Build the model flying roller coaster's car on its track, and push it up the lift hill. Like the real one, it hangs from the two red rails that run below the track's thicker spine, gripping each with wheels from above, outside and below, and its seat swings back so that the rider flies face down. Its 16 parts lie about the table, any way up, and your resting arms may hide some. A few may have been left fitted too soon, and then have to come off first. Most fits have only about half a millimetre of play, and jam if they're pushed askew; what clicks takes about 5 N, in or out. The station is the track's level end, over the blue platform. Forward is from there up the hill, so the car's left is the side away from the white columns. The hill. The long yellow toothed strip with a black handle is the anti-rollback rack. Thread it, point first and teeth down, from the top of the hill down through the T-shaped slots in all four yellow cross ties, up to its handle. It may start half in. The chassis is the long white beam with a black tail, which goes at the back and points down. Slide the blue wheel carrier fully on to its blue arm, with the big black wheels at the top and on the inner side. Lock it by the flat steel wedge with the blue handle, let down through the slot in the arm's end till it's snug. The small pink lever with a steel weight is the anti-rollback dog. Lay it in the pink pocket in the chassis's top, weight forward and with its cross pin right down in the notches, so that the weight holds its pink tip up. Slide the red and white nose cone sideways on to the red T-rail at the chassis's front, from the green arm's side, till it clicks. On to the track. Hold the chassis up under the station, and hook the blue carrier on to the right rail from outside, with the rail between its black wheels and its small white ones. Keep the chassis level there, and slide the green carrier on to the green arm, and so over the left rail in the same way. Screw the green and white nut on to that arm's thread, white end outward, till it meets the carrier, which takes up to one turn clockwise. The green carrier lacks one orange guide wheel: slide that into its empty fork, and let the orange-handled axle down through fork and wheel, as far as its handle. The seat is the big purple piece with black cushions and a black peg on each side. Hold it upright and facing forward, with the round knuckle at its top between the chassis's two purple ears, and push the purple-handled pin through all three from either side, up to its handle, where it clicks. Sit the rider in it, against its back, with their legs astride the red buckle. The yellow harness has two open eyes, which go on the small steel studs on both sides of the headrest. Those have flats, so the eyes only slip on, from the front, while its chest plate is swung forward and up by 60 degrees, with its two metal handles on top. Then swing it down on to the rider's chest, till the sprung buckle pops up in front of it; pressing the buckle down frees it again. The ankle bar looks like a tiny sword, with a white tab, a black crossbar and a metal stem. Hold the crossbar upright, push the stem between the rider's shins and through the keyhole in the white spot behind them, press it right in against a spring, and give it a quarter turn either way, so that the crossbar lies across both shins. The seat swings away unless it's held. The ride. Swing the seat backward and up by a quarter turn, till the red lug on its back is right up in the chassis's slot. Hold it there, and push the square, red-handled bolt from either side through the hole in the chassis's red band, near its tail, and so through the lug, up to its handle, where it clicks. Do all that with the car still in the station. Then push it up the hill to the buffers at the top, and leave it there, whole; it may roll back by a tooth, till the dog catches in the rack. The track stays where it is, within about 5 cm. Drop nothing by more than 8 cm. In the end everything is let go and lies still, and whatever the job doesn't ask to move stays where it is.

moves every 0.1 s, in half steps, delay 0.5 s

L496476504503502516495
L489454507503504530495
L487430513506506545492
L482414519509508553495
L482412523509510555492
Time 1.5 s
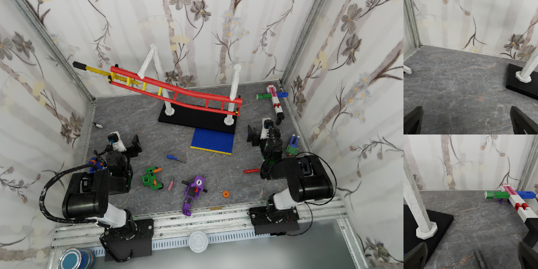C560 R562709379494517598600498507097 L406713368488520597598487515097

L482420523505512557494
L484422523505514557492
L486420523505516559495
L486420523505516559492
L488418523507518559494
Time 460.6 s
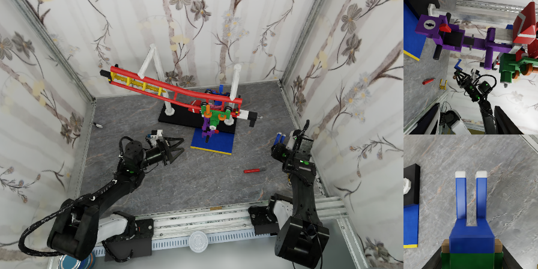C560 R576714348492575565589536470051 L474685343589513543507402516061

R412478468488496545490 L503506490494506501500
R420480471488496541490 L503500494
R418478473486496543490 L503498494
R416478475486498545490 L503498494
R422480477486498541490 L502498496
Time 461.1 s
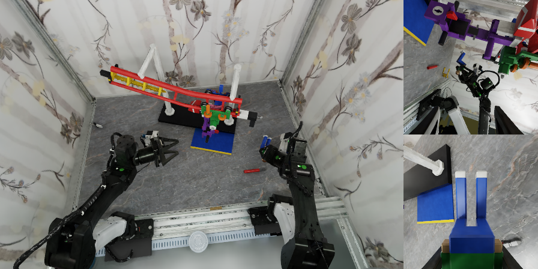C560 R560709342470573562580555474051 L472684339591520536510404526061

R421478483490500543490 L502496496
R421478487490500543490 L502496496
R427486490491500539490 L502498496
R426486492491502539490 L502496496
R424482495493504539490 L502496496
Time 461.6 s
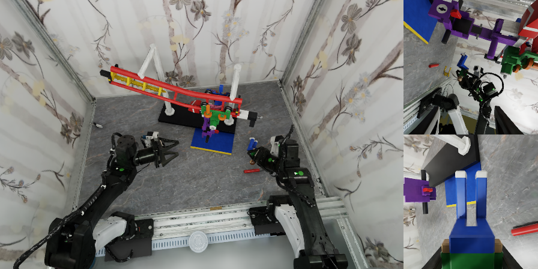C560 R546704337452566558567570476051 L472685339591520536511404527061

R430482500495504538490 L502496496
R429476504497504538490 L502496496
R427472508498506540490 L502496496
R429472508501504538490 L502496496
R425472507501502538490
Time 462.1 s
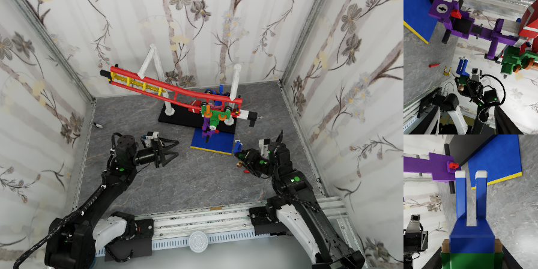C560 R528698332432553551547585476051 L472685339591520536511404527061

R423468509500504540490
R427466508503502538490
R423460505504500541490
R427456508504500543490
R427456506506498541490
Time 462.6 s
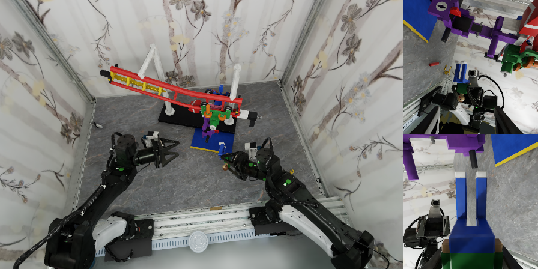C560 R515695328420539546531592475051 L472684338592520534511404527061

R451462506507500533490
R461462505507500531490
R468462501508500529490
R466472499506498525490
R470482497504498520490
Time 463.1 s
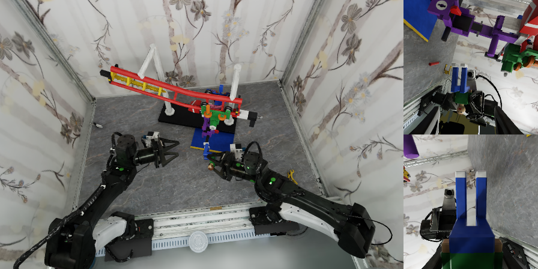C560 R498691327411523540512595472051 L472684338592520534511404527061

R476482500506498519490
R480484498507500517490
R482486498505500514490
R484488497505498512490
R484490499503500510490
